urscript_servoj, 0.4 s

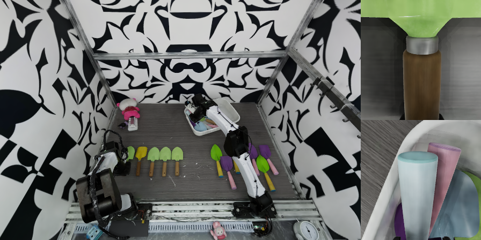R joints 27 149 144 -58 1 -15, 544 -38 75, 40 20 -89, 63 -77 12, 36. L joints 21 77 37 -45 -1 22, 192 382 20, 5 5 -100, -1 -100 -5, 23. Camera -120 64 884, 63 -1 -78, -1 -100 0
servoj([0.4671, 2.5975, 2.5118, -1.0163, 0.0115, -0.2661]) # right
rq_move(158) # right
servoj([0.3581, 1.3525, 0.6526, -0.7915, -0.0181, 0.3818]) # left
rq_move(194) # left

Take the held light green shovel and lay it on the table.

servoj([0.4625, 2.6438, 2.5346, -1.0275, 0.0057, -0.2566]) # right
rq_move(157) # right
servoj([0.3608, 1.3525, 0.6526, -0.7915, -0.0181, 0.3841]) # left
rq_move(255) # left
